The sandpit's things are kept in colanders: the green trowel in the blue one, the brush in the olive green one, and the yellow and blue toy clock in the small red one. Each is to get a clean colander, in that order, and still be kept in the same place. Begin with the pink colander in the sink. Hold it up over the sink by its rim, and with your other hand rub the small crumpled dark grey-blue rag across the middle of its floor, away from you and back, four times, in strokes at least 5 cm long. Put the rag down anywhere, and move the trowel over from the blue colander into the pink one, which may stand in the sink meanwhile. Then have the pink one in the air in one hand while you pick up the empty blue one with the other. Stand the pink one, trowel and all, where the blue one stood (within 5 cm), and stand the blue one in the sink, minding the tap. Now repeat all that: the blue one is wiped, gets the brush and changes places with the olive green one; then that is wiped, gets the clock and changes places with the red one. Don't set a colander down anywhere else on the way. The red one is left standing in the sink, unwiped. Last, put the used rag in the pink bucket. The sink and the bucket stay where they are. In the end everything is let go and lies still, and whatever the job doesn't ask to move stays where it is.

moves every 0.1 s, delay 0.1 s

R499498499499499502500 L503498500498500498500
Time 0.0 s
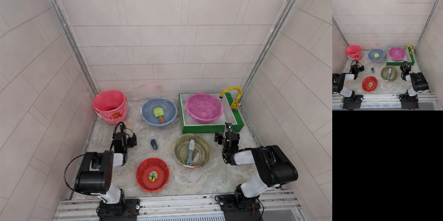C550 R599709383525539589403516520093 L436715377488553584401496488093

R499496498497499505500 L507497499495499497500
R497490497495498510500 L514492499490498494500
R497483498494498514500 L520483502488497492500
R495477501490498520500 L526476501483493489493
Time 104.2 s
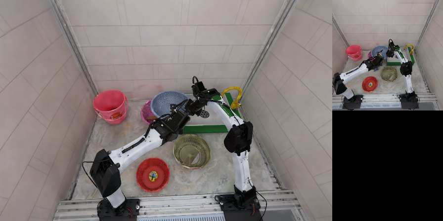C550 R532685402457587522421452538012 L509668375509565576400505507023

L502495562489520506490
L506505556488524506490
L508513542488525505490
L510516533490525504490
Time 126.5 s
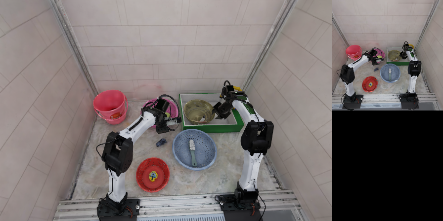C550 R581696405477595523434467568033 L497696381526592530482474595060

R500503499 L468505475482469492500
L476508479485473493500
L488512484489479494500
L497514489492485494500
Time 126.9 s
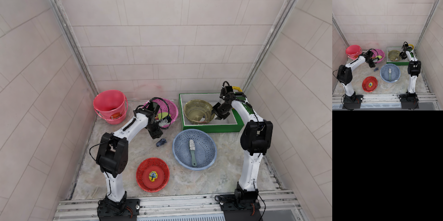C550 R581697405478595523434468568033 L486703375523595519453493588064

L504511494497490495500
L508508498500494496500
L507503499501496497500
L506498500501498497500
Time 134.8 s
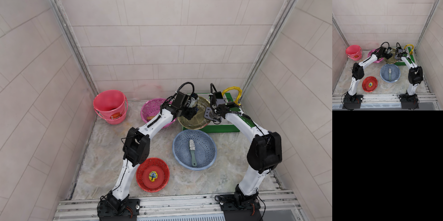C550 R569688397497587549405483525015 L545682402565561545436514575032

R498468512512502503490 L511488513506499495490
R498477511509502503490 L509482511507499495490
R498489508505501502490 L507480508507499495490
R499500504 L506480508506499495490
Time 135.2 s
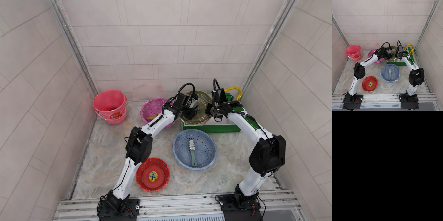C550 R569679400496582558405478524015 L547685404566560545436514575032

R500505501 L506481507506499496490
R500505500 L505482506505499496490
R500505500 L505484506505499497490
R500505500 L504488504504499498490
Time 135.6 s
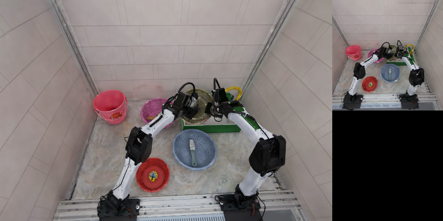C550 R568678401495581559406477524015 L547682405567558547436513576032

R500505500 L502493503
R500505500
R500505500 L499501501
R500505500 L498502501
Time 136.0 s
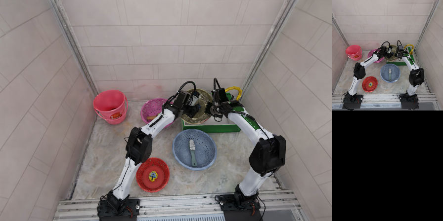C550 R568678401495581559406477524015 L549679405568555548436512576032

R500505500 L499502500
R500505500 L499502500
R500504500 L499502500
R500502499 L499502500
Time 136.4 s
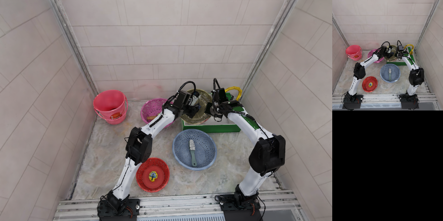C550 R568679401496581559406477524015 L548679406568555549436512576032

L499502500
L499502500
L499502500
L499502500
hold
L499502500
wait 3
R500498504 L503515495493503501490
R500496509 L505529491487506502490
R498486517 L509544480482508503490
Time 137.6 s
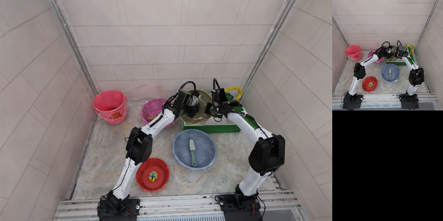C550 R568679401496581558406478524015 L549681406568556548436513576032

R496477524 L511555468478509504490
R496479514 L509540479487506502490
R496480503503500502490 L506529493495502501490
R496482493506501503490 L505516511508498499490
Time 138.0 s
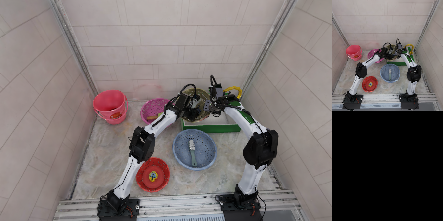C550 R567679404498585553405482524015 L551688404569560540439519577032

R497485486507502503490 L504504528520493497490
R497490479507501504490 L501492541530489496490
R495490473507500504490 L497476554539485495490
R492488479507498504490 L495470552537485495490
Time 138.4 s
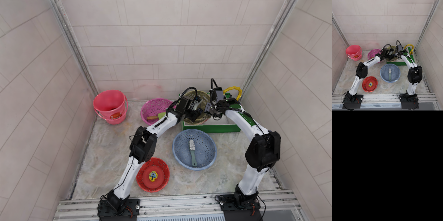C550 R570682400500585553405483527015 L554690408570552550437511577032

R491489486507498504490 L492472547533486496490
R491488500506498504490 L492491525516492499490
R493488507505498504490 L493507506502498502490
R493483517505498503490 L494524483485504505490
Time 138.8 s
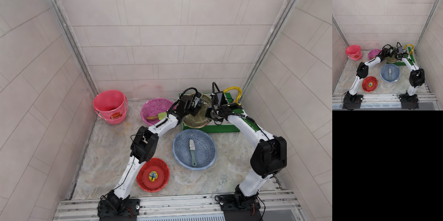C550 R570682396500584554406482527015 L554681419566532568430494571032

R494479526505498503490 L496536466472509507490
R494473533506498503490 L496544450462513510490
R492466536508498504490 L497543439456516510490
R491464528508497504490 L497534442461514508490
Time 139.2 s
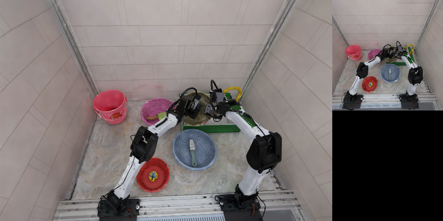C550 R569682401500585553405483527015 L553689413568548556434505575032

R492468520506497503490 L496530449466512507490
R493479508505499503490 L496527468479506505490
R494481503506500503490 L496524484490503504490
R495486496508501503490 L498513505505497501490
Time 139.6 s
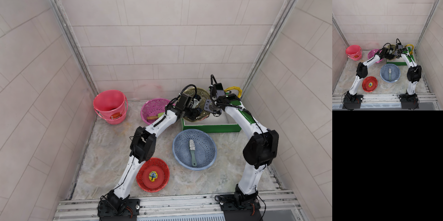C550 R568678404497585552405482524015 L553689405570558541439519577032

R497489488508501503490 L497502523518493499490
R497490482509501503490 L496486538529489497490
R494486478509500504490 L494465552539485495490
R490484481509498505490 L493458551539485494490
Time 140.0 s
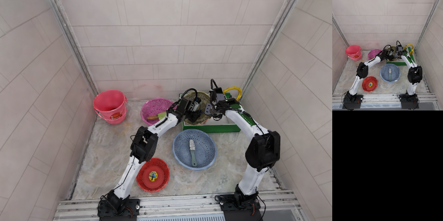C550 R571683400502585552405485528015 L554693408570553549437511577032

R488485486508497505490 L491461546534486495490
R486486498506496505490 L491481524518492498490
R489487507505496505490 L492500506503497501490
R492483517505497504490 L494521483485504505490
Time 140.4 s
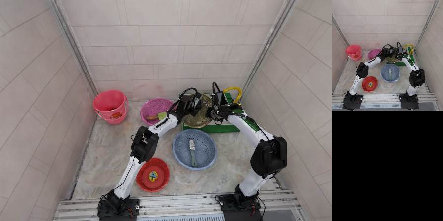C550 R570682396500584555406482528015 L554682419566533568430493571032

R493479525505497503490 L496533465472509507490
R492473533506497503490 L497541450462513509490
R491465536508497504490 L498541439456515509490
R491463529508497504490 L498532442461514508490
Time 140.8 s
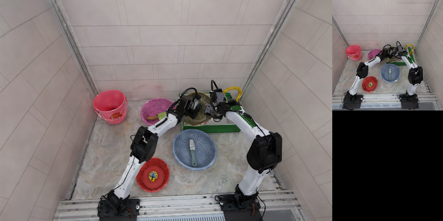C550 R570682401500585553405483528015 L553689413568548556434505575032

R492469520506498504490 L496529448466512507490
R493479507505499503490 L495526468479507505490
R494482503506500503490 L497524483490503504490
R495486496507501503490 L498513505506497501490
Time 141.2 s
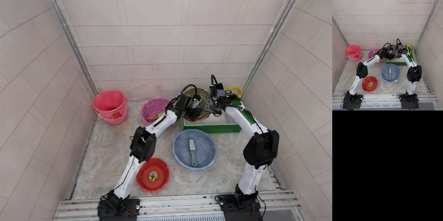C550 R568678404498585552405482525015 L553689405570558541439519577032

R495490488508501503490 L497502523518493499490
R495491482508501504490 L496486537529489497490
R492486478509499504490 L494464552539485495490
R489482482509498505490 L493456551539485494490
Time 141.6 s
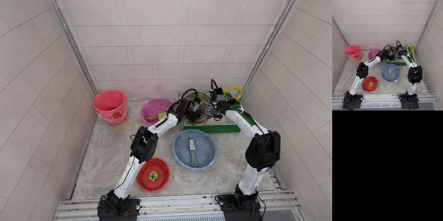C550 R571683400502586552406485529015 L554693408569553549437511577032

R486485486508496505490 L491459546534486494490
R486486497507496505490 L491480524517492498490
R488487506506496505490 L492500506503497501490
R492484517505497504490 L495522482485504505490
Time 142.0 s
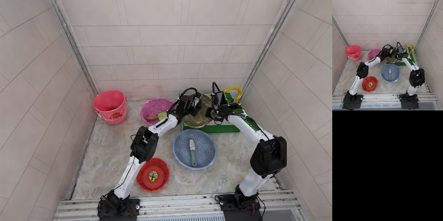C550 R570682396500584555406482528015 L554682419566533568430494571032

R493480525505497503490 L497534465473509507490
R492473532505497503490 L497542449462513509490
R491465536508497504490 L498541438456516510490
R491463529509497504490 L497531442461514508490
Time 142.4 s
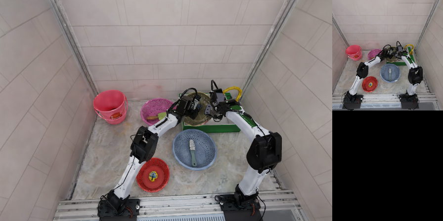C550 R570682401500585553405483528015 L553689413568548556434505575032

R491468520507497504490 L496527449466512507490
R492479508505499503490 L495526468479507505490
R494482504506500503490 L497524483490503504490
R495486496507501503490 L498513505506497501490
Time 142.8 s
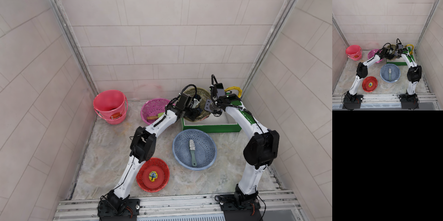C550 R568677404498585553405482525015 L553689405570558541439519577032

R494490488507501503490 L497502523518492499490
R494491482508501504490 L496486537529488497490
R492486478509499504490 L494464551539485495490
R488482481509497505490 L493455551539485494490
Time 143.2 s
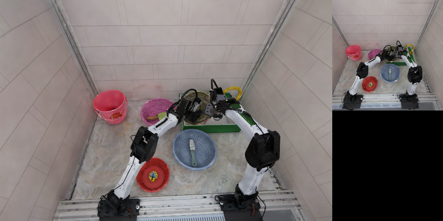C550 R571683400502586552406485529015 L554694408569553549437511577032

R485484485508496506490 L490457547534486494490
R485485497507495506490 L490477525518492498490
R487487505506496505490 L491499506503497501490
R491483517505497504490 L494521483485504505490
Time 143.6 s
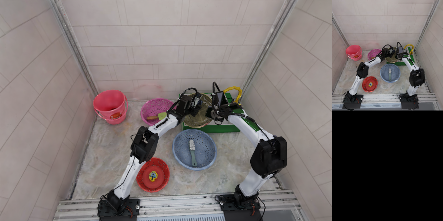C550 R571682396500584555406482528015 L554682419566533568430494571032

R492480524505497503490 L497533465473509507490
R492473532505497503490 L497542449462513509490
R491466536508497504490 L498541438456516509490
R491463529508498504490 L497531442461514508490
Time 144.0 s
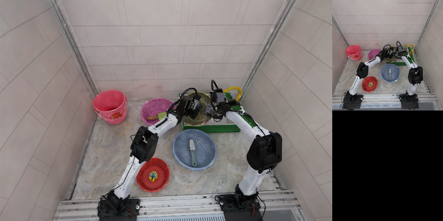C550 R570682401501585553405483528015 L553689413567548556434505575032

R491468520507497504490 L496527448466512507490
R494486505505498504490 L489505467480507505490
R498500497506500503490 L483486481490503504490
R499503492507501503490 L480469488501499502490
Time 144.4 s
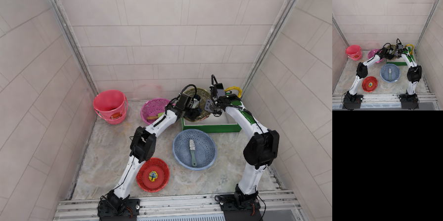C550 R568679404497585552405482525015 L552690405569560540439520577032

R500498488508501503490 L479446496511497498490
R498486495509501503490 L484442498514497496490
R497481501509500503490 L490445503514498495490
R496482505508500502490 L495460504511499496490
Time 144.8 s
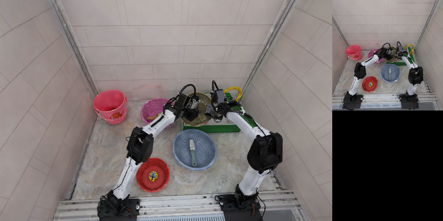C550 R570683400497585553405481526015 L548685401567561541437518576032

R496486503506500501490 L495477503506500498490
R496488501505500501490 L495484501504500499490
R497488500504500501490 L496484500504500499490
R498490500504500501490 L496484500504500499490
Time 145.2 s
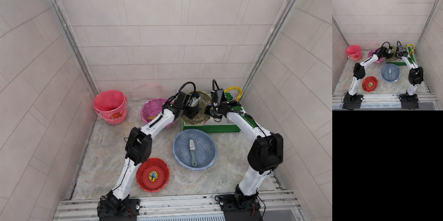C550 R569682401496583556405479525015 L548681402568559544437515576032

R500492500 L497485500503500499490
R500496500 L498486500503500499490
L499491500
R500502500 L500497500
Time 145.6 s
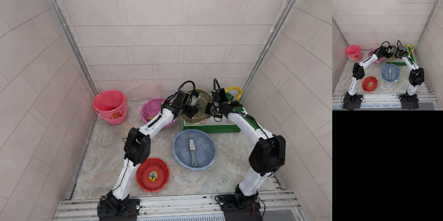C550 R568679401495581559406477524015 L547678402568557546437513577032

R501502500
R501502500 L500503500
R501502500 L500503500
R501502500 L500503500
L500503500
L500503500
L501503500
L500502500
L500502500
L500502500
L500502500
L500502500
L500502500
L500502500
L498498498
L496495496
L490488490
L484482485
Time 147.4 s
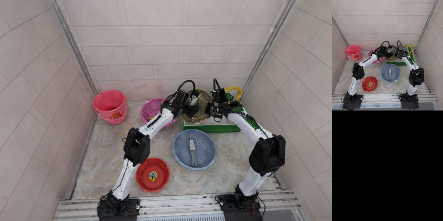C550 R568679400495581558406477524015 L547677402568557546437513577032

L473478480498498502490
L466476478498497502490
L455488476496495505490
L448503475493494508490
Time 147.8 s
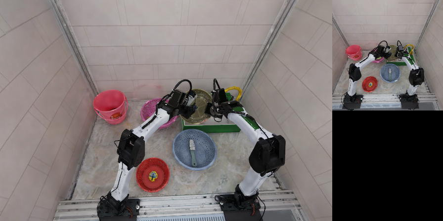C550 R568679400495581558406477524015 L539672397566559546435513575032

L441520474490491511490
L437530474489490512490
L434536473488489513490
L434536473488488513490
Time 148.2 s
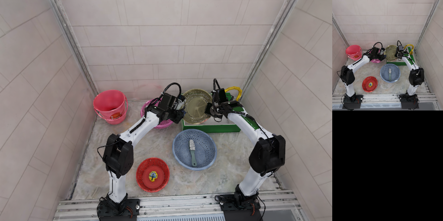C550 R568679400495581558406477524015 L520677389556569546427514567032

L434535475488488513490
L435536474488487513490
L435538474487486513490
L435540473487486513490
